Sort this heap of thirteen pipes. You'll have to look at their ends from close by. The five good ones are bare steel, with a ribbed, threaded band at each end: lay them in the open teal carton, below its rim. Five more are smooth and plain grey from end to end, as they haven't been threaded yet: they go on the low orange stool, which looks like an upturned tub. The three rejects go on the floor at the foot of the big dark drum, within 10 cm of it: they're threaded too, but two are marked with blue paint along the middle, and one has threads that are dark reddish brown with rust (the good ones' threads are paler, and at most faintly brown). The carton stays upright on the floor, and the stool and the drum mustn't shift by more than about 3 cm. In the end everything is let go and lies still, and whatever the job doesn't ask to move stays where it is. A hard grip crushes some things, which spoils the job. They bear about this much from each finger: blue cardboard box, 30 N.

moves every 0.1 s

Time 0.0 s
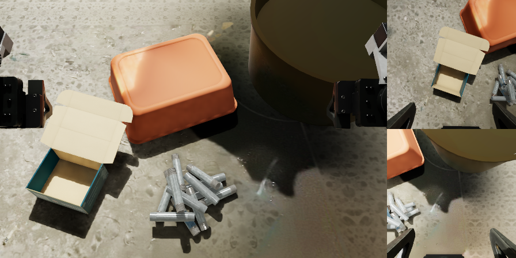C559 R571604322500589546600500499094 L432602321501589546600498502094

L512502496499499500460
L525504491497498500460
L536511488496497499463
L537514484497494500484
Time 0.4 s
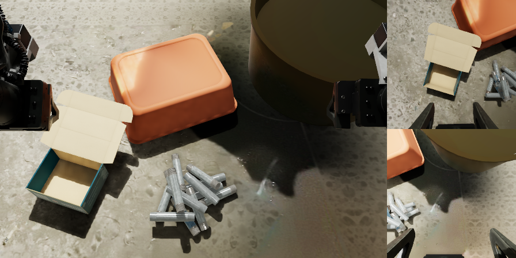C559 R571604322500589546600500499094 L442606320503591542600497499044

L533516481497491500492
L522508487500490500500
L520508491501489500500
L522511492501489500500
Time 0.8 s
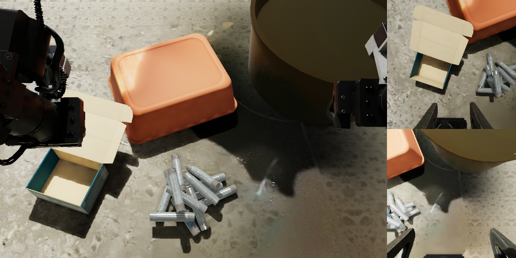C559 R571604322500589546600500499094 L452612316501593536600498503040

L530516490501490500500
L522511492502491500500
L521511494502490500500
L522512494502489500500
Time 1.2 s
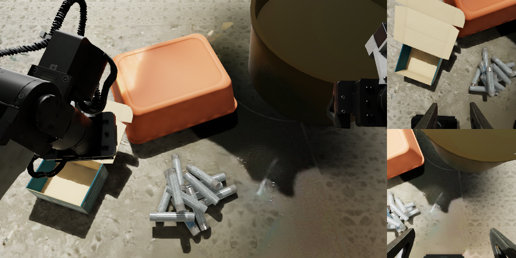C559 R571604322500589546600500499094 L462618313499594533600499507040

L529517492501490500500
L522515494501491500500
L521518496500490500500
L524521497499490501500
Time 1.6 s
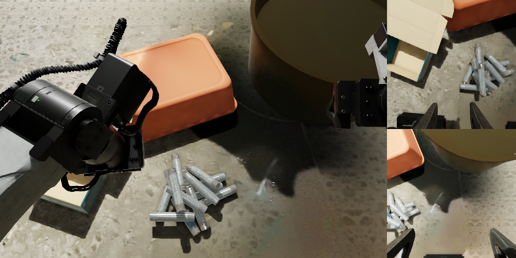C559 R571604322500589546600500499094 L470623310498595532599498510040

L530526495498491501500
L524521496499492501500
L522521496499491501500
L523522496500491501500
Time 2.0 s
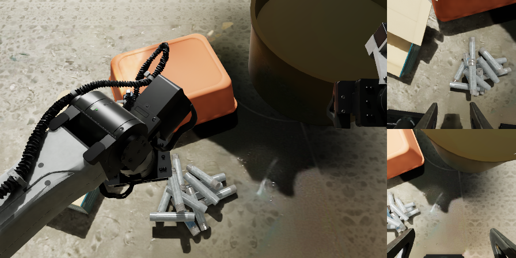C559 R571604322500589546600500499094 L480630308497596528599499515040

L528527494499492502500
L522524495499493502500
L518522497499492501500
L513520498499492501500
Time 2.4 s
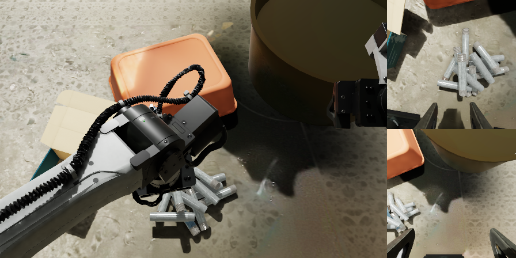C559 R571604322500589546600500499094 L489639306495597525598500520040

L512520498499493501500
L511519497498494501500
L509516497498495501500
L506511497499496501500
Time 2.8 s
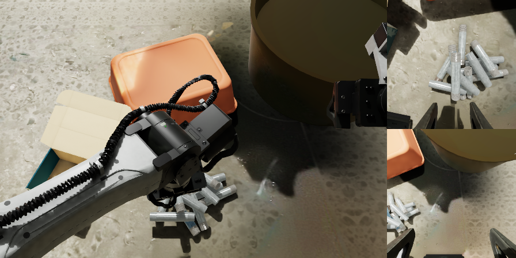C559 R571604322500589546600500499094 L493643306495597523597500524040

L502511496499497502500
L499511496
L498513496
L498513497
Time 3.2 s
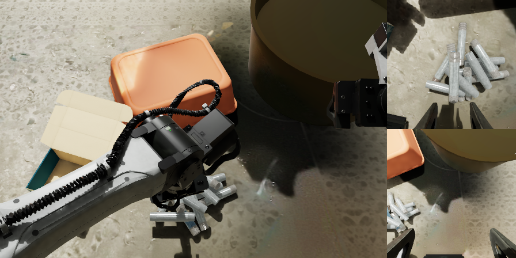C559 R571604322500589546600500499094 L494646306494597523597499526040

L498513497
L498512497
L498509497
L499506497
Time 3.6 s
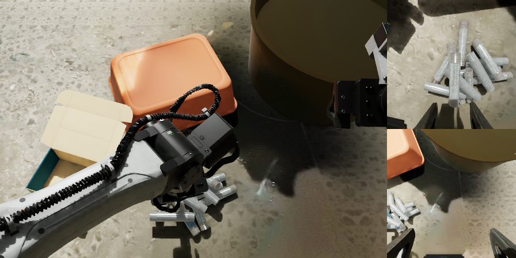C559 R571604322500589546600500499094 L494649306494597523596499526040

L498505497
L498504496
L497504496
L497504496
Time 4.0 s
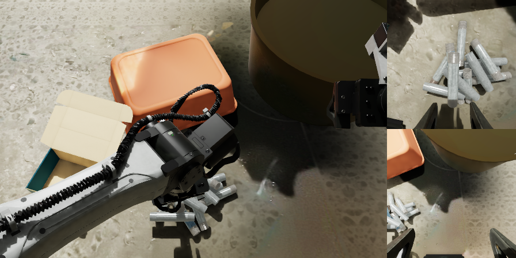C559 R571604322500589546600500499094 L494649306495597523596499526040

L497504497
L497503498
L497501499
L497500500
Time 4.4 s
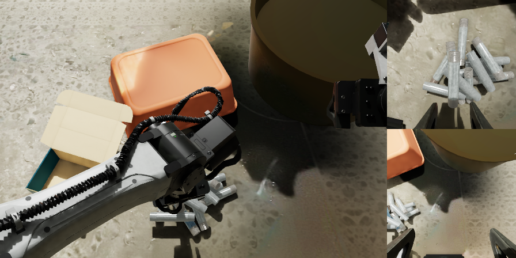C559 R571604322500589546600500499094 L494650305494597523596500526040

L498500500
L498500500
L498500500
L498500500
hold
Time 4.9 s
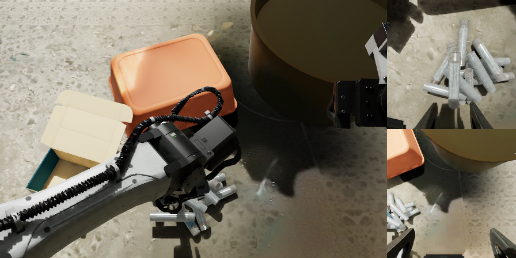C559 R571604322500589546600500499094 L494650305493597523596500527040

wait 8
L500510498
L500520497501501501500
L502526499
L508525504503501498500
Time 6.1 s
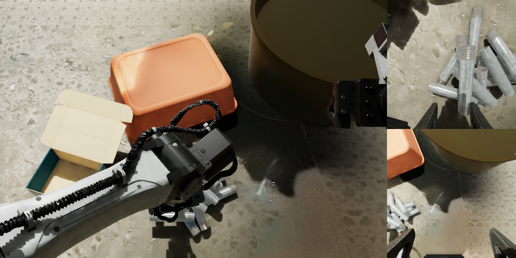C559 R571604322500589546600500499094 L491655302489597520596506526040

L512518509504500495500
L513514509505500494500
L512510509504500494500
L510510508504500495500
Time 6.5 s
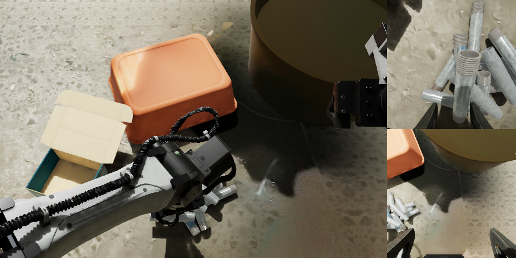C559 R571604322500589546600500499094 L491661303489597521597505525040

L510505507503500496500
L510502507503500496500
L510500507503500496500
L510499507503500496500
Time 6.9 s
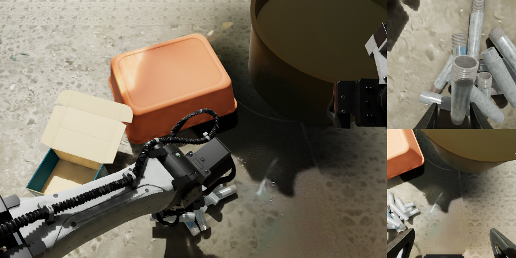C559 R571604322500589546600500499094 L492663303490597521597505525040

L509499507503500496500
L509499506503500497500
L507499505502500497461
L505499504502500498461
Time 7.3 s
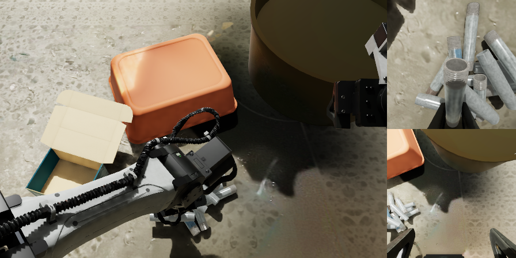C559 R571604322500589546600500499094 L493663304491597523597503526020

L504498502501500498481
L503498502501500499481
L502498501501500499481
L503487502
L504475503502500498490
L496466505499494497490
L484461503496489497490
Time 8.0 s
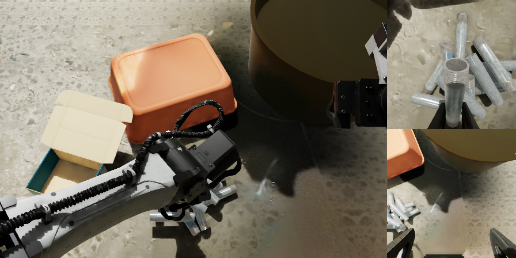C559 R571604322500589546600500499094 L495658306494597525596499527020

L465469501492482499490
L451475499490478499490
L446482498489476500490
L448485496489476500490
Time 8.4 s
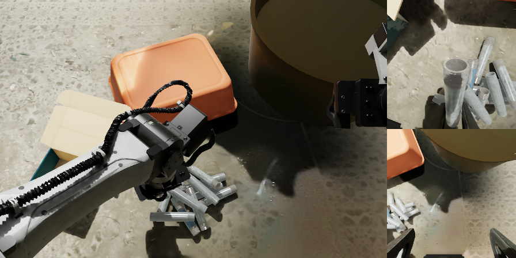C559 R571604322500589546600500499094 L482654310489598517588502548020

L451488496490477501490
L452489495490477501490
L467488493493484500490
L467487494493483500490
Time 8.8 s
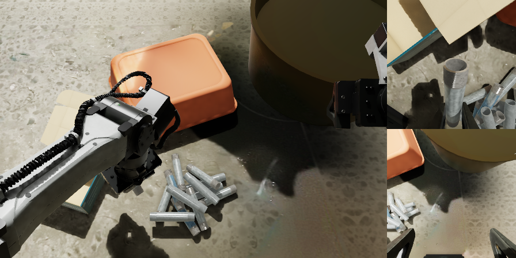C559 R571604322500589546600500499094 L469654312484598509576507565020

L465486495493481500490
L457486498492477501490
L452488498491475502490
L453492496490476503490
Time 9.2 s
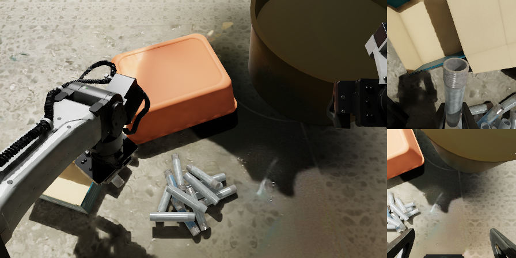C559 R571604322500589546600500499094 L458652314482598503561509579020

L453495495489476504490
L454497494489476505490
L456497494490478505490
L466496492491483505490
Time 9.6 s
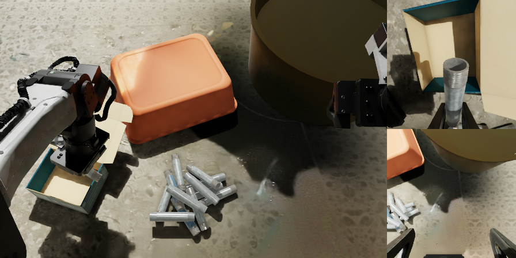C559 R571604322500589546600500499094 L443653317480598492537515592020

L472498490492485505490
L477500489492487505490
L477502489492487504490
L480501489492488504490
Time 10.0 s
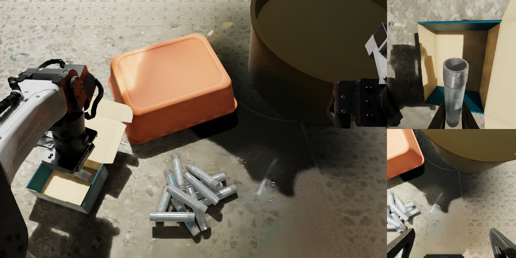C559 R571604322500589546600500499094 L437655317478597486525519595020

L486501489494492503490
L491501489495495502490
L493502488495497501490
L493505487495497501490
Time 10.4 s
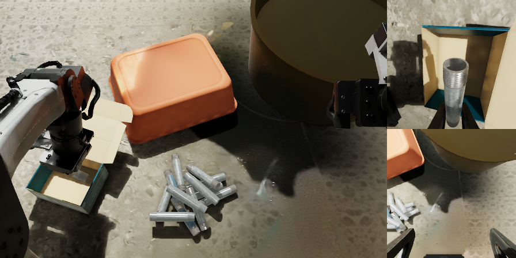C559 R571604322500589546600500499094 L436656317478596484522521595020

L493507486495497501490
L494509486495497501490
L494506489496498501490
L494503490496498501490
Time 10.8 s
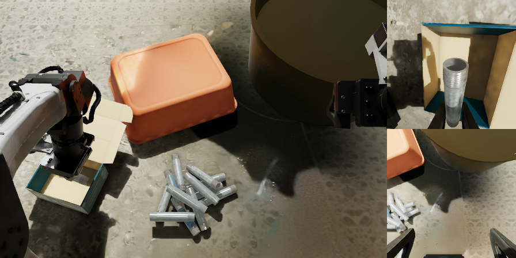C559 R571604322500589546600500499094 L436658316478596483521522595020

L494501491496498501490
L494501490496498501490
L494500489496498501490
L494500489496498501490
L495500490496498501490
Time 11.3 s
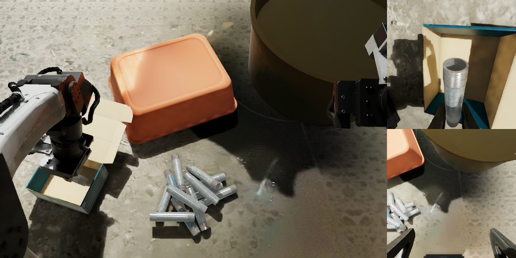C559 R571604322500589546600500499094 L435659315477596483520522595020

L496499492497498501490
L498499492497499500490
L499499493497500500490
L500498493
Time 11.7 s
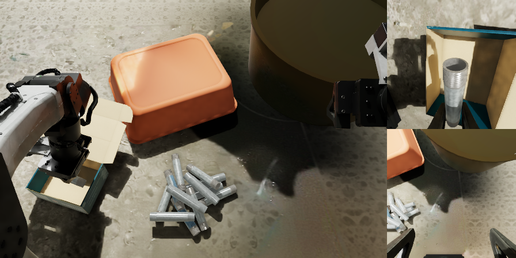C559 R571604322500589546600500499094 L434659315477596482519523595020

L500498495
L500498497
L500499498
hold
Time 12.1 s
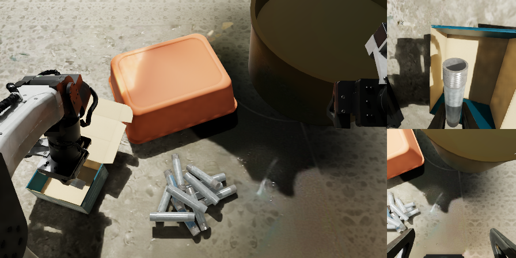C559 R571604322500589546600500499094 L434659313477595480519525595020

hold
hold
L499496501498501494490
L497493502496501488490
L496491504495501483490
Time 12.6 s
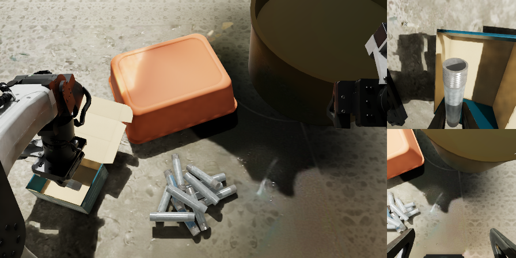C559 R571604322500589546600500499094 L432658312481595477519526595020

L500491507496503479490
L503493507495505477490
L506494505495506475490
L508503504496505480490
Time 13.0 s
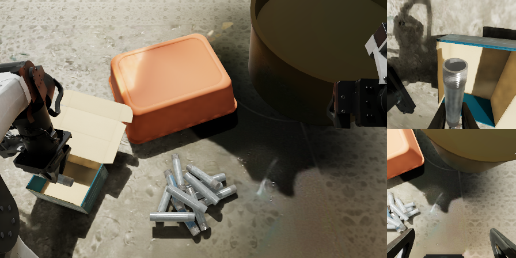C559 R571604322500589546600500499094 L428656313497596473523527593020

L509513501498504486490
L510524498500503490490
L508534496500502493490
R491501498500497500460 L505540501503501494490
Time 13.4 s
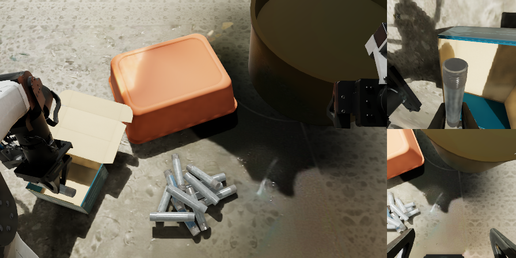C559 R571604322500589546600500499085 L430661308503594467528531591020

R481501496500493500460 L503540508506501495490
R469507493501489500464 L502534512507500496490
R461512490502486500484 L503533515508500496490
R465510489504487500491 L505533521511500495490
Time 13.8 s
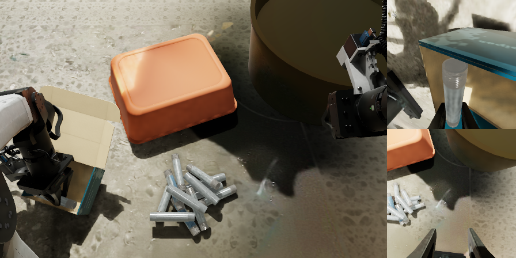C559 R561608320494590543599501512040 L429668305503594465528533590020

R467508492506488500500 L506525523510501495490
R466510495507488500500 L505517518508501496490
R467512496506488500500 L505515513506500496490
R466513497507488500500 L505513510504500496490
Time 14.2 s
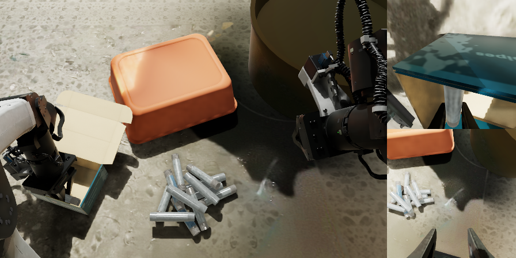C559 R551613316487590543596501527039 L429672307504595469528529592020

R466513498508488500500 L505510510504500496490
R468513498508489501500 L505508510504500496490
R468513499508490501500 L505508510504500496490
R468513500509490501500 L505508510504500496490
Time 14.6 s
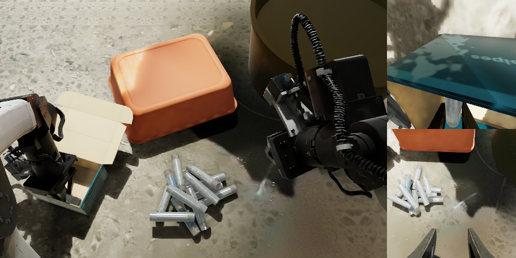C559 R538621313480588542590500543039 L429673308504595470528527592020

R469512500509490501500 L504507508503500497490
R469513500509490502500 L503504506502500498490
R467513501510490502500 L502502503
R468512501510490502500 L501500502
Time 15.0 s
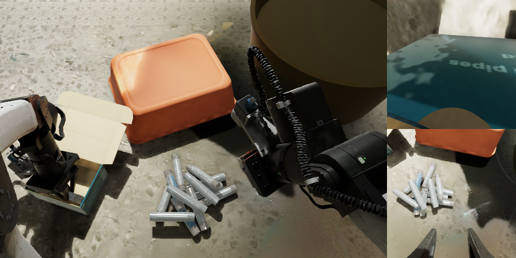C559 R529628310475587542584498555039 L430674310506596472529525593020

R467513501510490502500 L501500501500500500514
R467513502511490503500 L500500500500500500508
R468512502511491503500 L500500500500500500506
R467512502512490504500 L501493502500501500500
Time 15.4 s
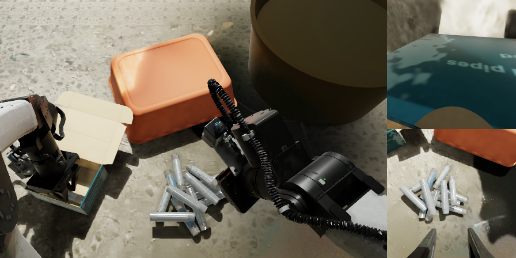C559 R518637307468585541573494568039 L430674310507596473529524593028

R465512503512490504500 L502486505501502500500
R467512503512490504500 L503481507
R465513504512490504500 L502477506
R464516505512489504500 L502474501499500500500
